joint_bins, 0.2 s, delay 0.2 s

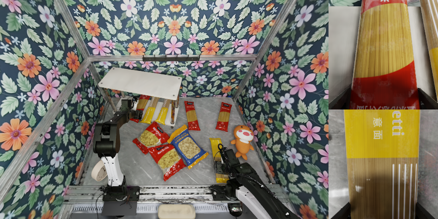R joints 16 36 15 -50 6 20, 137 -290 14, 34 -3 -94, -10 -100 0, 73. L joints 0 114 77 -9 11 11, 525 276 81, 66 -18 -72, -27 -96 0, 87. Camera -108 60 897, 63 0 -78, 0 -100 -1

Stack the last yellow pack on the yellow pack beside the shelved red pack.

128 126 144 112 128 128 87 129 119 130 117 129 129 239
